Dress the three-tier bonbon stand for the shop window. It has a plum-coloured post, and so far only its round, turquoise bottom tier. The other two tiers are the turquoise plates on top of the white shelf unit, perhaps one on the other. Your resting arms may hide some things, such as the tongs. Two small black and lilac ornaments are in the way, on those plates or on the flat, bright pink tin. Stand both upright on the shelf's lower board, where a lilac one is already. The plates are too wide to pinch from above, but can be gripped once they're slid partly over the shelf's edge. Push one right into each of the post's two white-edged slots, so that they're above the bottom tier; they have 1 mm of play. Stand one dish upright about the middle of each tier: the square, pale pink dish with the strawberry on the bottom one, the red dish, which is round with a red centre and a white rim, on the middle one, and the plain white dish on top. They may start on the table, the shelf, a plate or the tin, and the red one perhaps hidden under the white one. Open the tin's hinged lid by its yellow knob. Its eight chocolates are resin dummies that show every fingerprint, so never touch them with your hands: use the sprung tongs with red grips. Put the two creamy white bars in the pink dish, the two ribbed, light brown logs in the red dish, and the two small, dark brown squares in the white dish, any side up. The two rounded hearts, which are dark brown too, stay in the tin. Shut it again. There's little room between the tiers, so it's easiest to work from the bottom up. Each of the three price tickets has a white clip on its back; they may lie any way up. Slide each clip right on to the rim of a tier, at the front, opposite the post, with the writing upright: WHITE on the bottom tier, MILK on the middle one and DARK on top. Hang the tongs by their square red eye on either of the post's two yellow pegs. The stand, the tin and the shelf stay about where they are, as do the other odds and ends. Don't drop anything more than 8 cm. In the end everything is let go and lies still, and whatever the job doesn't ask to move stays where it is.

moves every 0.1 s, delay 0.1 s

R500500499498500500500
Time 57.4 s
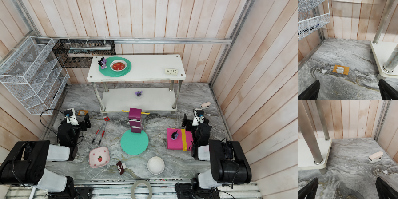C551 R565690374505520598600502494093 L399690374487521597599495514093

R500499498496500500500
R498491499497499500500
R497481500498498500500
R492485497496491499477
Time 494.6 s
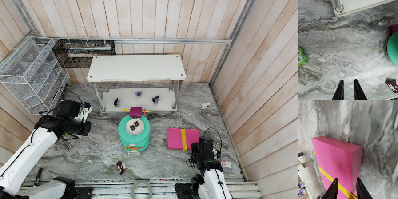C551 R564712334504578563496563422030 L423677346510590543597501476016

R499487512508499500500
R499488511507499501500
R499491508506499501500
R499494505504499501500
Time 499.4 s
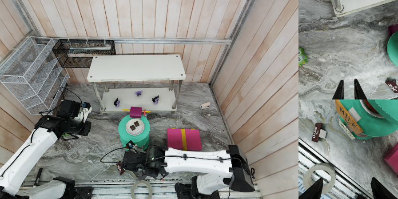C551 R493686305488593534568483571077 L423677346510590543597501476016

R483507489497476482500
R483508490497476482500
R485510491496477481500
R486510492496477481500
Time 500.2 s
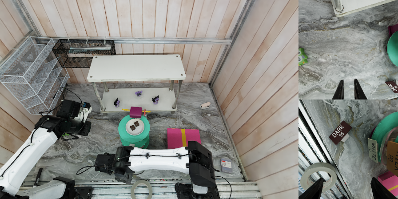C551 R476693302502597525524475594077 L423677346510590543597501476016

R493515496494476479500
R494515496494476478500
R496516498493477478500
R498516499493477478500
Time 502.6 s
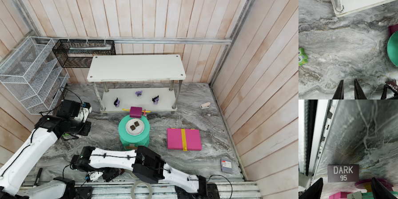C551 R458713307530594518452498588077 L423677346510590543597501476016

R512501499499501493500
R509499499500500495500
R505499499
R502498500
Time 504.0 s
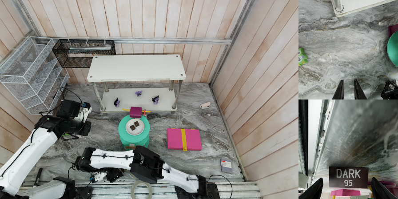C551 R463718308538591517453503588077 L423677346510590543597501476016

R500504503501501504500
R500502502501501504500
R498498502501501504500
R497497502500501504500
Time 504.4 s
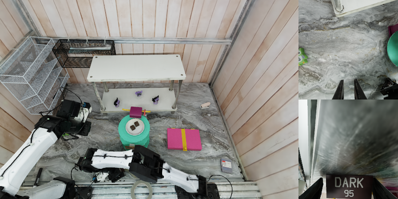C551 R465720308539590518453503588077 L423677346510590543597501476016

R497497501500501504500
R497497501500501504495
R497497501500501504495
R497497501500501504492
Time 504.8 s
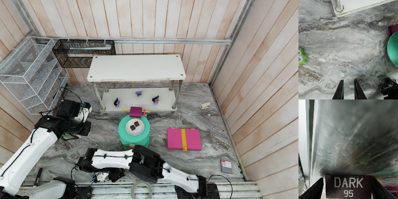C551 R465720309539590518453502588073 L423677346510590543597501476016

R498496500499501504492
R498496500499500503492
R498496499499500502494
R497496498
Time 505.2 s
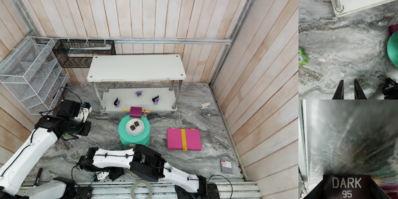C551 R465720309537591518454501589064 L423677346510590543597501476016

R498496498
R498496499
R498496499
R499497500
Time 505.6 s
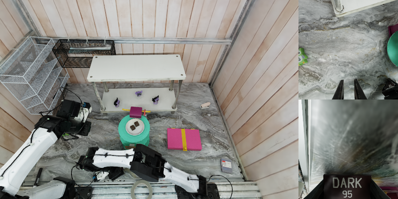C551 R464720309536592517454501589064 L423677346510590543597501476016

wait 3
R500491500
R501483500
R497481500500501503500
R494481501500502506500
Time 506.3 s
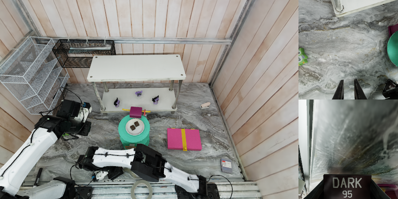C551 R463717309534592518454500589064 L423677346510590543597501476016

R487487501500505512500
R480493501500507517500
R477497503501509520500
R477500504501510521500
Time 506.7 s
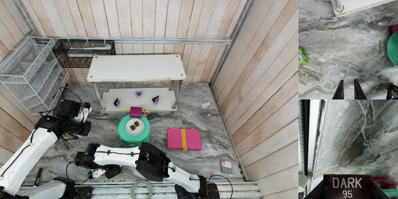C551 R459711309522596517458494590064 L423677346510590543597501476016

R477501505501510521500
R476500505500510521500
R474499506500510522500
R472499506500510523500
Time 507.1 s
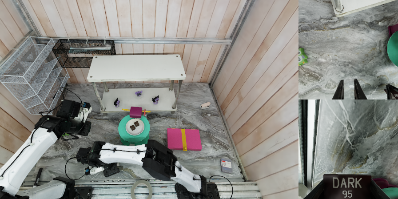C551 R455710310505599516467486593064 L423677346510590543597501476016

R472499507500510523500
R471498507500509523500
R470498507500509523500
R470497508500510523500
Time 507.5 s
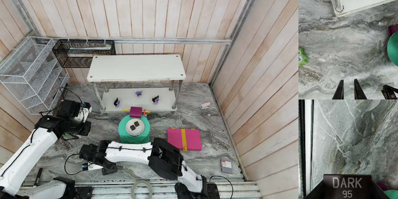C551 R450709312488598517477481596064 L423677346510590543597501476016

R469496508500510524500
R469495508500510524500
R469494509500510525500
R468493509500510526500
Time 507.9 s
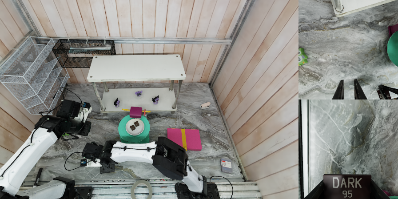C551 R445708313472594518489478597064 L423677346510590543597501476016

R468492510500510526500
R467490510500510526500
R467488510500510527500
R468488510500509527500
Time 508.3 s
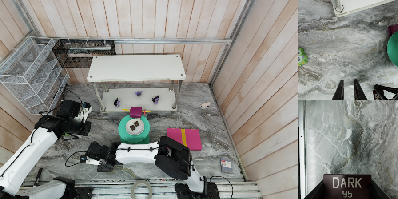C551 R439708315457588521501477597064 L423677346510590543597501476016

R468487510500509527500
R468485511500509528500
R468484511500509529500
R470483511499509529500
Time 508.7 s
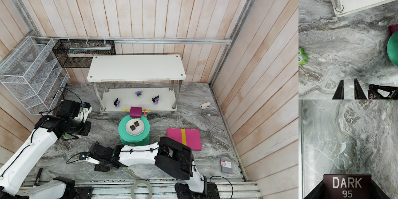C551 R434708316443578525512478597064 L423677346510590543597501476016

R470482512499509529500
R470481512499509530500
R472483512499509530500
R474487511499509529500
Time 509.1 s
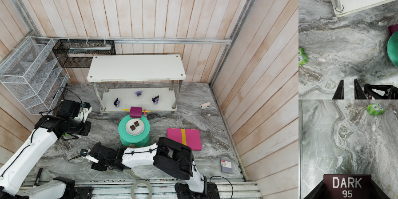C551 R429704318429565529523483596064 L423677346510590543597501476016

R476492511499508528500
R478497511498508527500
R483506510498507524500
R486510510498507522500
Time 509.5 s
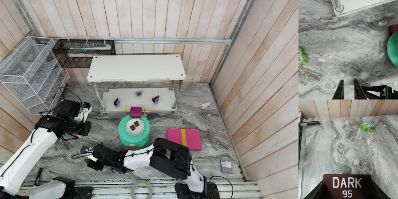C551 R423702320419549532531491595064 L423677346510590543597501476016

R490514510498506519500
R493515509498506515500
R497514508498505512500
R498513507499505510500
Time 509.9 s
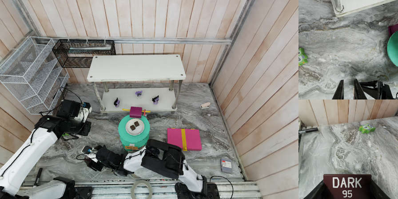C551 R421706321415541533535496594064 L423677346510590543597501476016

R499513507499504509500
R500513507499504507500
R501516506499504505500
R502517505500503504500
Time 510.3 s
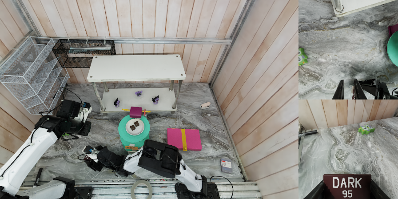C551 R421708321414537534536499593064 L423677346510590543597501476016

R502519504500503503500
R503520504500503502500
R503518504500503502500
R503514504500503502500
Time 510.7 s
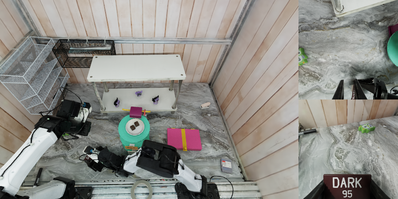C551 R421710321414537534536499593064 L423677346510590543597501476016

R503512504500503503500
R503512504500503503500
R503512504500503503500
R503512504500503503500
R502511504500502502500
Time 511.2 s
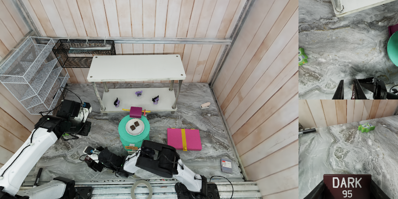C551 R421712322414537535537499593064 L423677346510590543597501476016

R500503503500502503500
R498495503500501504500
R498492502501501503500
R499495501
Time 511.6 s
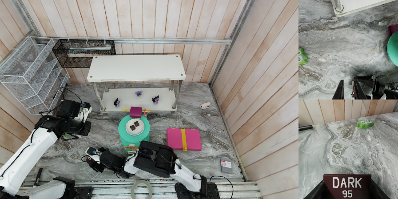C551 R421713322414536536539500592064 L423677346510590543597501476016

R500498500
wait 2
R499503499500499500500
R499506499
R500510498
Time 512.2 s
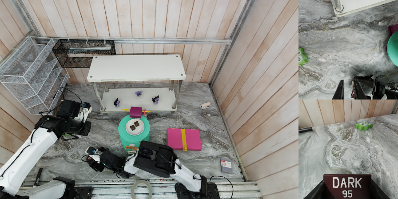C551 R421713323414535537539499592064 L423677346510590543597501476016

R502514498
R504516497
R505516496
R505514496
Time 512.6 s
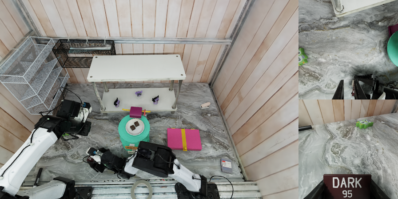C551 R422716322414534537539500592064 L423677346510590543597501476016

R505515496
R505516496
R506518496
R507521495499499497500
